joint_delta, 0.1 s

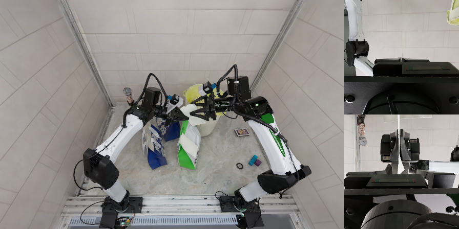R joints 22 89 114 -58 -54 -28, 281 -41 463, 14 93 -32, -99 15 -1, 54. L joints -26 94 94 -28 69 27, 288 -17 391, -16 -97 -18, 99 -16 0, 0. Camera -131 56 899, 65 -1 -76, -1 -100 1

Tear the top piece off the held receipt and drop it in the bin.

R508500491530517520496 L496502495503520490499
